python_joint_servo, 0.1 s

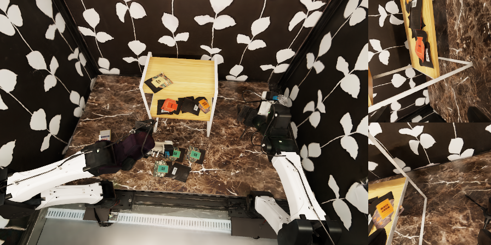R joints 1 58 46 -14 -12 18, 348 -259 258, 88 23 -42, 6 -93 -37, 94. L joints -65 54 56 -47 -42 55, 209 128 268, 82 -20 -54, -53 11 -84, 78. Camera -117 -13 890, 52 2 -85, 6 -100 1
right.servo_j([0.022, 1.005, 0.802, -0.236, -0.216, 0.320])
right.gripper.move(0.094)
left.servo_j([-1.142, 0.944, 0.970, -0.825, -0.728, 0.964])
left.gripper.move(0.078)

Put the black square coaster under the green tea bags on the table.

left.servo_j([-0.969, 1.056, 1.218, -0.829, -0.576, 1.181])
left.gripper.move(0.084)
